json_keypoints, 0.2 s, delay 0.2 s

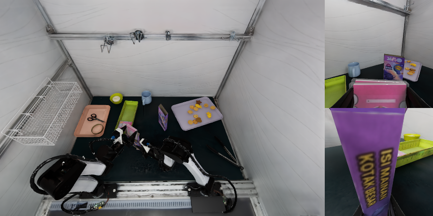R 265 96 47, 55 83 -12, 83 -55 -1, 26. L 286 130 218, 81 -55 18, -56 -83 0, 72. Camera -125 -41 927, 63 -2 -78, -2 -100 1
{"right": {"points": [199.9, -3.2, 61.3, 246.1, 109.0, 47.0, 284.8, 83.5, 46.7]}, "left": {"points": [188.3, 196.7, 195.6, 260.1, 92.5, 217.5, 311.6, 168.3, 217.7]}}

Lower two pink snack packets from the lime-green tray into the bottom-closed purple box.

{"right": {"points": [200.1, -2.9, 61.3, 248.6, 107.8, 47.1, 282.7, 85.3, 46.9]}, "left": {"points": [187.4, 197.0, 189.7, 260.6, 94.2, 209.4, 309.6, 166.4, 210.5]}}
